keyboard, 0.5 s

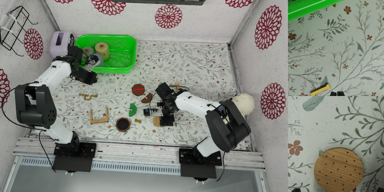R 91 874 339, -24 97 -3, -9 0 100, 79. L -262 799 524, 32 92 24, 87 -19 -45, 4. Camera 912, 0 88 48, 100 0 0

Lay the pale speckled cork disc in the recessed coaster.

R> a1 f12 s2 k1 L> x1
